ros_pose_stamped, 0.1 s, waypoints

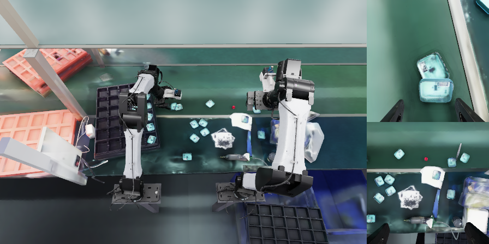R 277 -273 305, 44 1 -90, 0 -100 -1, 95. L 470 89 35, 2 -51 -86, -97 19 -13, 65. Camera -150 35 929, 49 -2 -87, -1 -100 1
right_pose: {position: {x: 0.2766, y: -0.2727, z: 0.3048}, orientation: {x: -0.974, y: 0.001, z: -0.226, w: 0.003}}
right_gripper: {position: 0.0946}
left_pose: {position: {x: 0.4703, y: 0.0893, z: 0.0354}, orientation: {x: 0.601, y: -0.754, z: 0.214, w: 0.158}}
left_gripper: {position: 0.0650}

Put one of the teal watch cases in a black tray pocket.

right_pose: {position: {x: 0.2766, y: -0.2727, z: 0.3049}, orientation: {x: -0.974, y: 0.001, z: -0.226, w: 0.003}}
left_pose: {position: {x: 0.4624, y: 0.0819, z: 0.0204}, orientation: {x: 0.610, y: -0.749, z: 0.201, w: 0.165}}
left_gripper: {position: 0.0654}
